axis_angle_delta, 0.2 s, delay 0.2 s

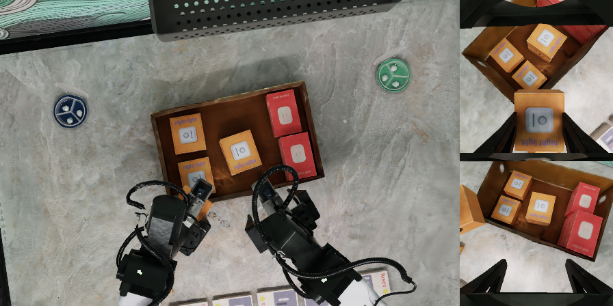R 336 -39 130, 49 24 -84, 42 -91 -1, 90. L 353 125 129, 34 -30 -89, -67 -74 -1, 62. Camera 406 35 1273, 4 -1 -100, -14 -99 0

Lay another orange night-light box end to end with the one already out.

right position: 4.9 1.7 -1.6; rotation: 0.01 0.07 -1.00 7.0; gripper: 9.1
left position: -6.6 0.5 -0.8; rotation: 0.08 -0.13 -0.99 23.2; gripper: 5.0
